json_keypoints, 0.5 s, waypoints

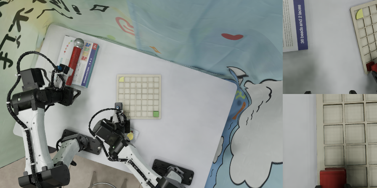R 178 94 44, 45 18 -87, 30 -95 -4, 24. L 230 293 172, 31 -33 -89, 0 -94 34, 39. Camera 272 18 1034, 4 1 -100, 31 -95 0
{"right": {"points": [123.8, 72.4, 148.9, 171.9, 114.8, 45.1, 184.9, 73.2, 43.3]}, "left": {"points": [192.7, 332.0, 279.5, 229.7, 264.9, 182.5, 229.7, 320.4, 162.1]}}

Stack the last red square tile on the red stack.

{"right": {"points": [123.1, 73.9, 135.3, 169.6, 110.0, 29.0, 181.5, 72.9, 28.7]}, "left": {"points": [192.7, 332.0, 279.4, 229.4, 264.6, 182.5, 229.6, 320.3, 162.0]}}
